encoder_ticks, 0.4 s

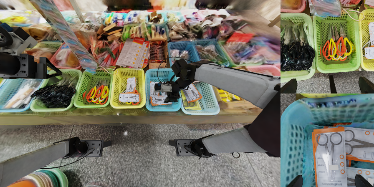R joints 16 99 68 -56 -23 -75, 282 -162 94, -7 39 -92, 100 3 -6, 75. L joints 13 78 99 -85 7 12, 277 353 328, 47 -2 -88, -2 -100 2, 92. Camera 54 -11 575, 46 0 -89, -1 -100 -1
2226,3177,2816,1411,1786,1198,75,2198,2932,3178,1085,2130,2186,92

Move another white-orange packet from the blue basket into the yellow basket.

2203,3183,2802,1403,1763,1130,75,2198,2932,3178,1085,2130,2186,92
